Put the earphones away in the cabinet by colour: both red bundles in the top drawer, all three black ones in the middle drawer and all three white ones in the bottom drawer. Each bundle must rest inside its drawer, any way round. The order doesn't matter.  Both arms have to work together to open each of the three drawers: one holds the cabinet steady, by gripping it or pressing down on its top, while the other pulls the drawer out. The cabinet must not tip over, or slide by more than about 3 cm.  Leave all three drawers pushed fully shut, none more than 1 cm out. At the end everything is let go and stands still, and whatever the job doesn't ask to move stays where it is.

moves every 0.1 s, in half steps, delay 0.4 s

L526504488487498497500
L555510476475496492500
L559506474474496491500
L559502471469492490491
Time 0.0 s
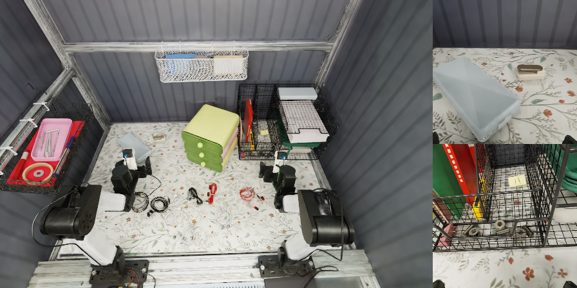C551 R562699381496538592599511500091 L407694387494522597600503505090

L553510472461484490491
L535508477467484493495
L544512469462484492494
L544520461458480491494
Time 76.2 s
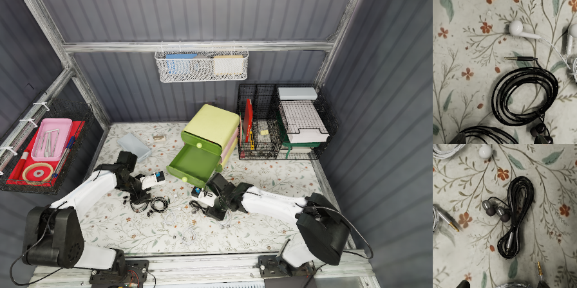C551 R491705329456589514534502594052 L429705345532594512538499407050

R503502500
R504504498
R504504498
R504504498
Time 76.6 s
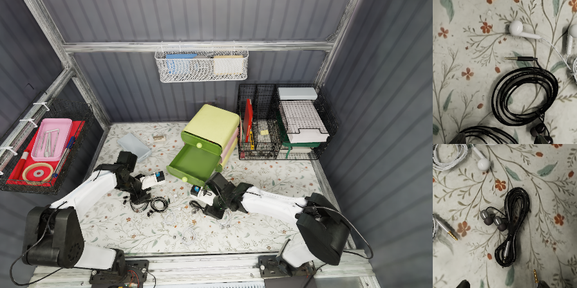C551 R490704330454587516534501594052 L429705345532594512538499408050

R504504498
R504504498
R504504498
R504504498
R499528502500496497500 L504530498
R493552505500492497500 L508560497
R488570508500490497500 L510580495
R485574508498490499500 L512578502
R482564509500492500500 L514568512
R481542510503494503500 L510550516
R484530510503496503500 L508538512
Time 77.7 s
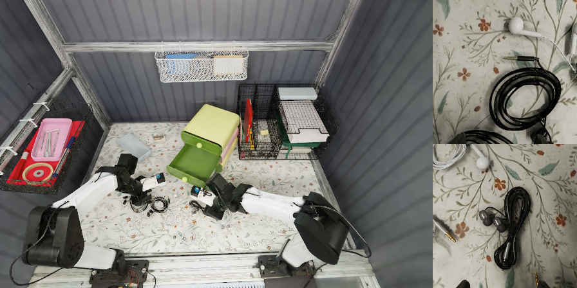C551 R490707330454587516534501594052 L429709344533594512539499408050

R489526507 L503532508
R493528505 L505532504
R497528500500498500494 L503530500497502503494
R500526500498498499494 L503528497496502502494
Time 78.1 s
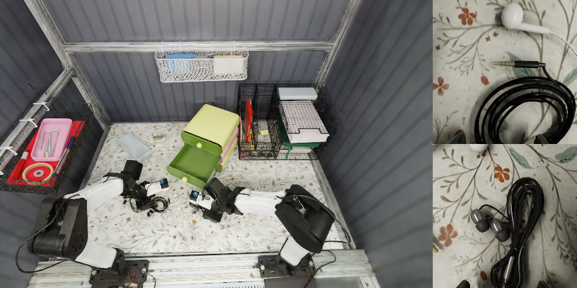C551 R488716331454588514532501595052 L431718344533594512539498408050

R500522500498498499488 L500524494496502502488
R498518499498496499488 L500524494497502503488
R500518500498498499488 L498524493496502505488
R501520498497498497488 L498526493496502505488
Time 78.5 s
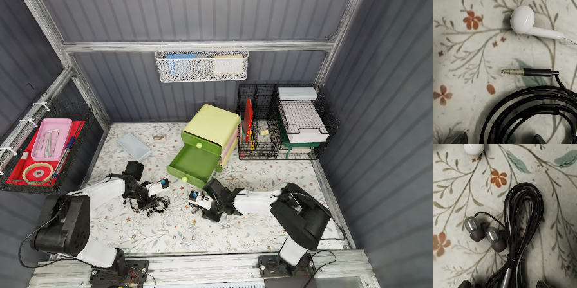C551 R487718332453587515532501595048 L431720346533593514539500408046

R511482493498498496488 L490484494496502505488
R521444491498498496488 L482442493495502506488
R528406489498498496488 L477402496496500505489
R526380494498496499488 L473372501499502504490
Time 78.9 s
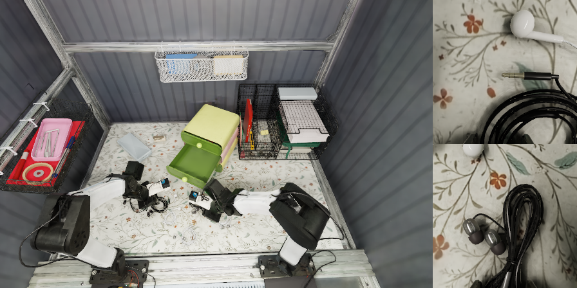C551 R487718332452586516532500595031 L432720346534593514539500408028

R520416496497496497488 L477410493498502506494
R521468494495498493494 L486462480490504505494
R520508488492498488494 L491504471486504504494
R515514492492498491494 L493510478489504504504
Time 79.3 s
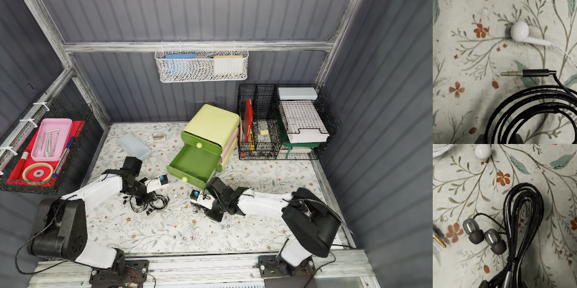C551 R489709330452586516531500595022 L431710347534593514539500408018

R508510497495498493504 L492508491495504503500
R504506501 L492506494
R502504501 L494506498
R499502504 L496506499
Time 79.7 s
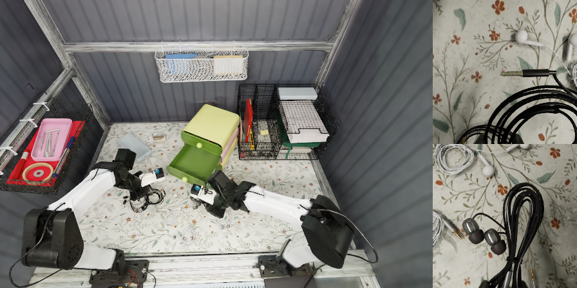C551 R490701330452586516531500595022 L430701347534593514539500408018

R496498505 L496506502
R496496505 L496504502
R497496503
hold
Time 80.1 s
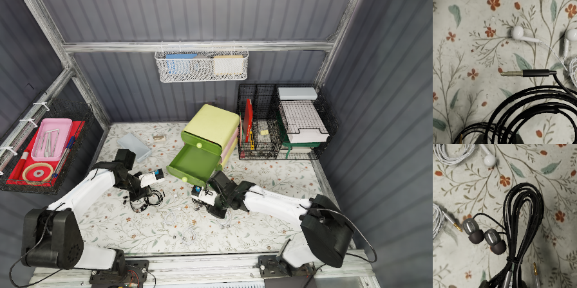C551 R492702329454588514530501595022 L429702346533593513538499407018

hold
hold
hold
L515472507504506498500
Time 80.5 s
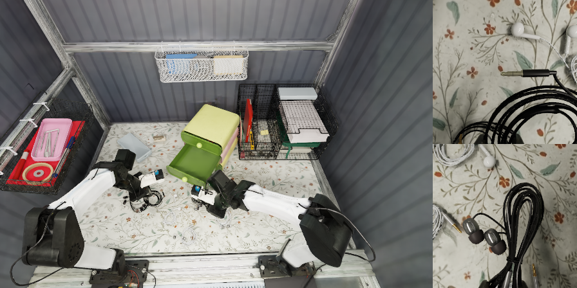C551 R491702330454588514530501595022 L429702346533594512538499407018

L527446512508514497500
L540422518511520496500
L536438510510518495500
L543442505507520495500
L549444505504520493500
L561430515506524492500
L551444514505518491500
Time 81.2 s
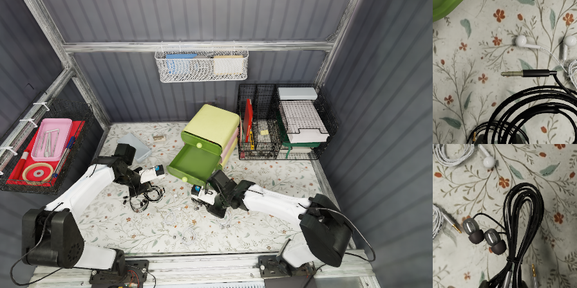C551 R491702330454588514530501595022 L431695349533593515533503406018

L552450513505520491500
L556454514502520491500
L569444524505526491500
L557452520505520491500
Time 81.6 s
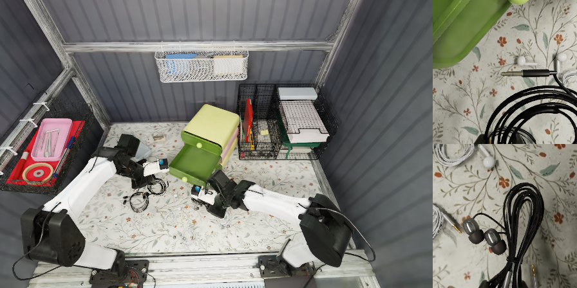C551 R491702330454588514530501595022 L437685353536592516524508403018

L558458521506522492500
L561464523505522494500
L575458535508528494500
L562468526508522494500
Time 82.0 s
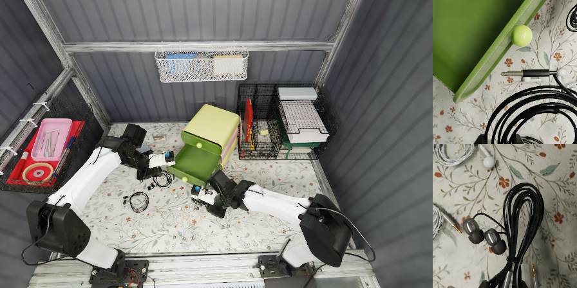C551 R491702330454588514530501595022 L444677358539591516515511402018

L563476525508522497500
L568482529508524499500
L581482543513526500500
L564490533510520501500
